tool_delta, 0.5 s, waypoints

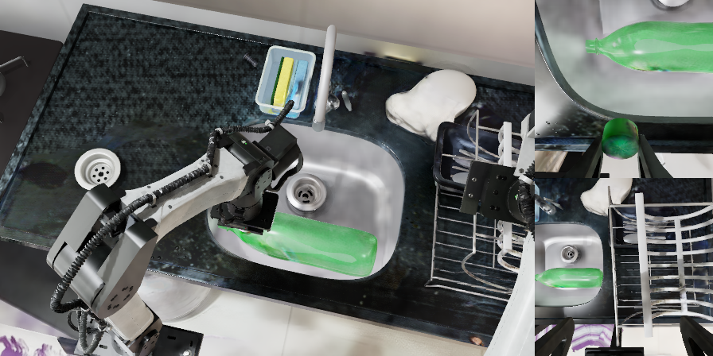R 327 713 300, 10 89 45, 97 0 -22, 94. L -39 953 342, -2 100 -2, 97 2 -23, 31. Camera 1029, 0 91 41, 100 0 0

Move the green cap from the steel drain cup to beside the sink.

R500500500 L466699494499501490469
